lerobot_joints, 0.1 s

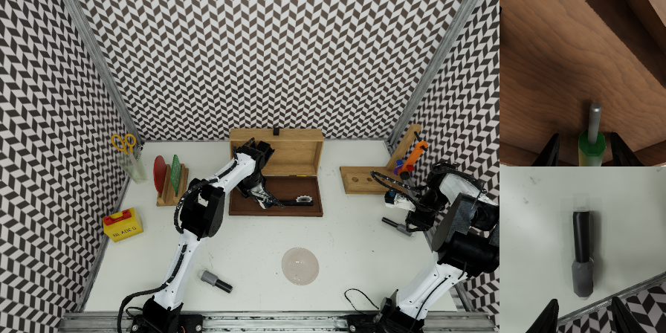R joints -30 106 76 -59 -1 -86, 297 -470 62, 0 0 -100, 84 -55 0, 50. L joints -30 144 127 -67 -8 112, 454 73 20, 14 8 -99, -62 78 -3, 50. Camera -119 57 879, 63 1 -77, 0 -100 -2
{"right_j1.pos": -30.0, "right_j2.pos": 106.2, "right_j3.pos": 76.4, "right_j4.pos": -59.1, "right_j5.pos": -0.5, "right_j6.pos": -86.2, "right_grip.pos": 53, "left_j1.pos": -29.6, "left_j2.pos": 144.2, "left_j3.pos": 127.3, "left_j4.pos": -67.1, "left_j5.pos": -8.2, "left_j6.pos": 111.8, "left_grip.pos": 52}

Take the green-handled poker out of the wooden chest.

{"right_j1.pos": -30.0, "right_j2.pos": 106.2, "right_j3.pos": 76.4, "right_j4.pos": -59.1, "right_j5.pos": -0.6, "right_j6.pos": -86.2, "right_grip.pos": 53, "left_j1.pos": -29.6, "left_j2.pos": 144.0, "left_j3.pos": 127.3, "left_j4.pos": -68.0, "left_j5.pos": -8.3, "left_j6.pos": 111.7, "left_grip.pos": 53}
